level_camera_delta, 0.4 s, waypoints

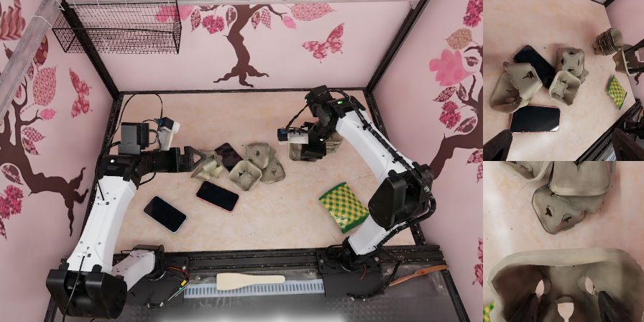R 207 743 458, -19 98 11, 7 -9 99, 55. L -148 679 390, 62 64 45, 78 -56 -28, 92. Camera 917, 0 87 49, 100 0 0

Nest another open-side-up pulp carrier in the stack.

R552481537501491500510 L500500500500500500500
